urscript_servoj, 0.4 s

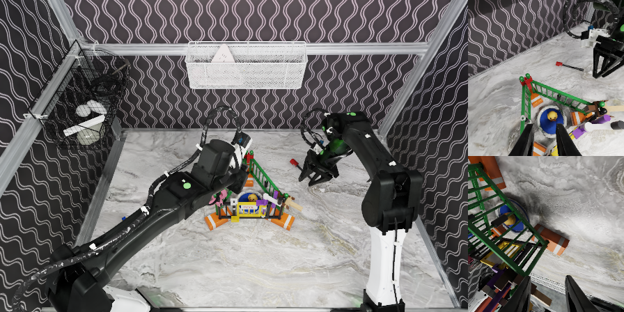R joints 8 126 119 -91 -30 16, 382 -169 146, -17 47 -87, -22 -87 -43, 36. L joints -39 80 72 -25 -5 -1, 341 42 275, 70 -46 -54, -57 -82 -4, 25. Camera -125 56 891, 63 1 -78, 0 -100 -1
servoj([0.1400, 2.2005, 2.0736, -1.5799, -0.5157, 0.2709]) # right
rq_move(157) # right
servoj([-0.6843, 1.4034, 1.2602, -0.4354, -0.0861, -0.0160]) # left
rq_move(186) # left

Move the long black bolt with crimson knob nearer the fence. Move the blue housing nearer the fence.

servoj([0.1463, 2.3128, 2.1554, -1.1600, -0.1775, -0.3579]) # right
rq_move(154) # right
servoj([-0.3693, 1.3851, 1.4684, -0.7919, -0.0119, -0.0566]) # left
rq_move(183) # left
